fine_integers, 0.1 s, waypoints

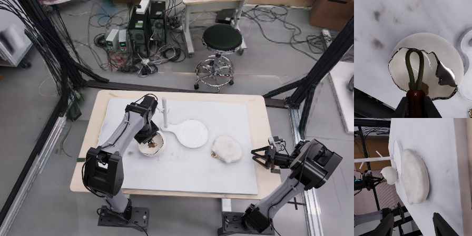R 285 -313 83, 33 86 -39, -15 -36 -92, 55. L 311 184 150, 6 0 -100, 68 -73 4, 24. Camera -104 34 1022, 52 2 -85, 5 -100 0
28468,-31342,8273,-19479,3698,-2308,5481,31145,18394,15018,29048,11357,860,2377

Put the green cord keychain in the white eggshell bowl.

28518,-31440,8268,-19498,3701,-2316,5368,31218,17867,11727,29389,11438,2520,0
